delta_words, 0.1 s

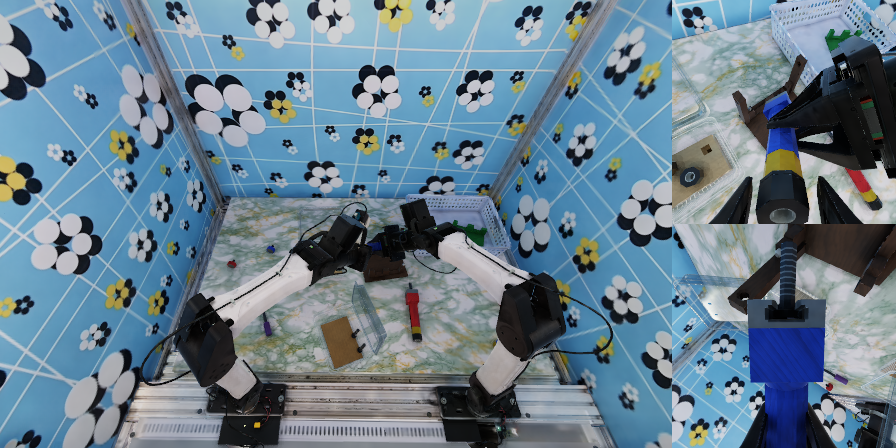R 108 713 497, -68 67 28, 19 54 -82, 26. L 71 670 455, 48 68 56, 84 -17 -52, 43. Camera 896, 0 77 64, 100 0 0

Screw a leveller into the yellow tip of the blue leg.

R right 5 down 6 cw 1 tipright 2 close 26 L left 15 up 23 near 15 tipaway 1 tipright 1 open 1
